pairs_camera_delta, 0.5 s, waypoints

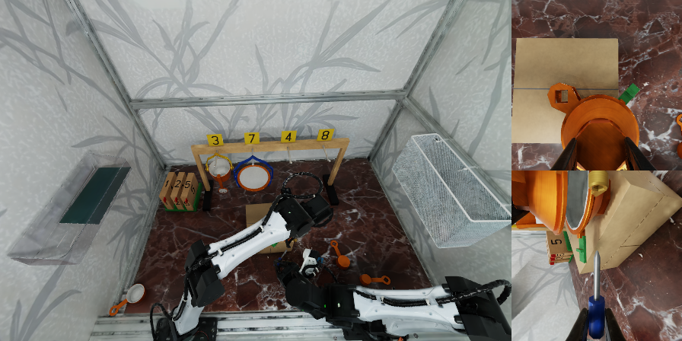R 74 312 696, -49 -21 85, 41 80 43, 12. L 106 186 734, -2 22 98, 99 -10 4, 42. Camera 869, -3 -65 -76

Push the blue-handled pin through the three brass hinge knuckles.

R: grip=-12 | L: position x=+1 y=+11 z=+13 rotation rx=+0.0 ry=+0.0 rz=+0.1 grip=-42
